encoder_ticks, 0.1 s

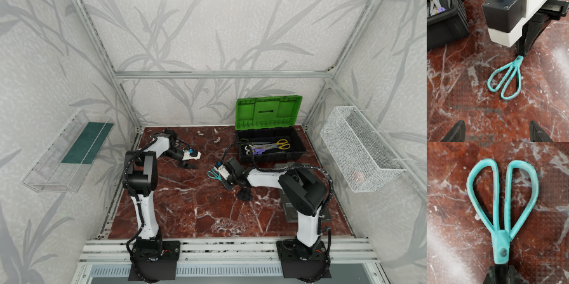R joints 43 113 62 -8 -3 -3, 321 6 15, 35 39 -85, 73 -68 -1, 10. L joints -4 120 87 -56 54 103, 384 146 101, -4 -80 -59, -96 19 -19, 55. Camera -111 52 879, 63 1 -77, 0 -100 -1
2534,3328,2749,1958,2019,2016,10,2006,3409,3037,1413,2657,3222,55

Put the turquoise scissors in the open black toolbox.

2515,3229,2776,1798,2052,2088,0,2006,3409,3037,1413,2657,3222,56
